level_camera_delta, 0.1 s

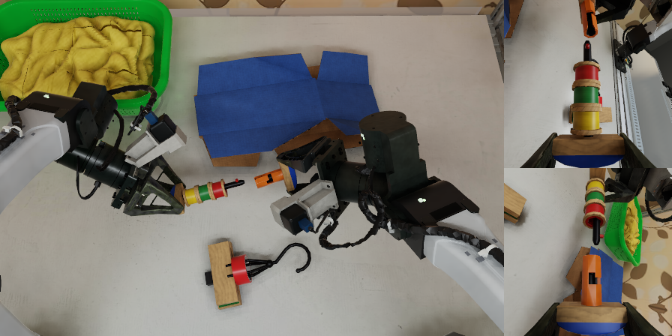R 54 664 276, -76 55 35, -29 -77 58, 57. L -125 687 247, 84 48 -27, 7 -59 -81, 57. Camera 834, -1 92 40, 100 1 0

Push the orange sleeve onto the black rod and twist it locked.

R494498505503502500459 L500500500500500500459
